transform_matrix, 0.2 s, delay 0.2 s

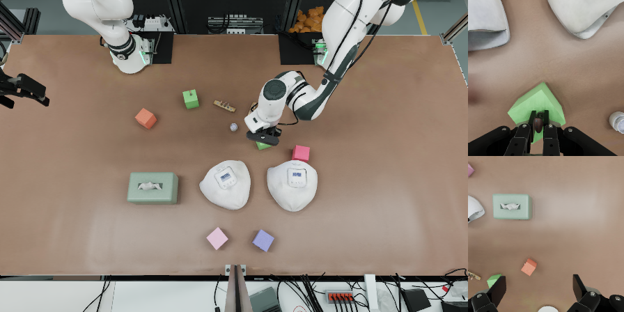R 545 -515 515, -3 4 -100, 4 -100 -4, 89. L 442 131 74, 1 1 -100, -29 -96 -1, 14. Camera 872 2 1065, -32 0 -95, 0 100 0
right matrix: 0.998 0.043 -0.034 0.545 0.044 -0.998 0.036 -0.515 -0.033 -0.037 -0.999 0.515; gripper: 0.089
left matrix: 0.957 -0.289 0.007 0.442 -0.289 -0.957 0.005 0.131 0.005 -0.007 -1.000 0.074; gripper: 0.014

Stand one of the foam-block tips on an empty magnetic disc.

left matrix: 0.964 -0.265 0.005 0.436 -0.265 -0.964 0.005 0.126 0.004 -0.006 -1.000 0.083; gripper: 0.000
